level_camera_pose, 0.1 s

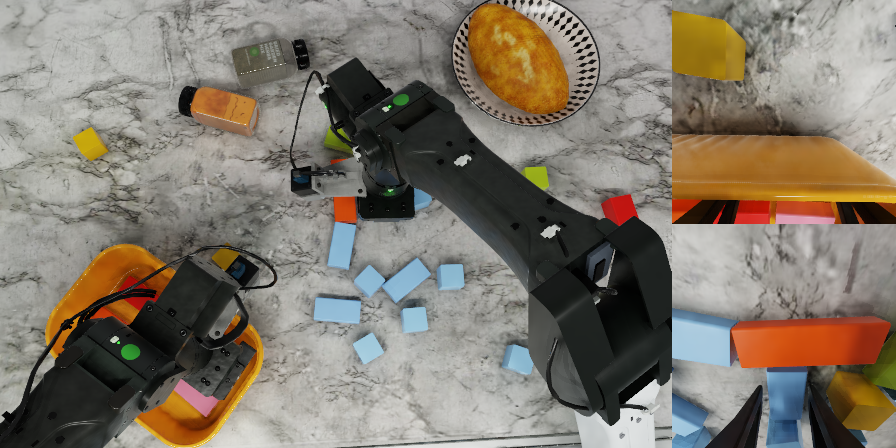R 59 731 226, -1 100 2, -3 -2 100, 38. L -153 723 37, 11 98 14, 83 -1 -56, 76. Camera 749, 0 97 25, 100 0 0
R515683307499600502497498600038 L462681259511598514583499444076

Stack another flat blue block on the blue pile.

R515686306501600499497501600000 L461679259511598515583499444077
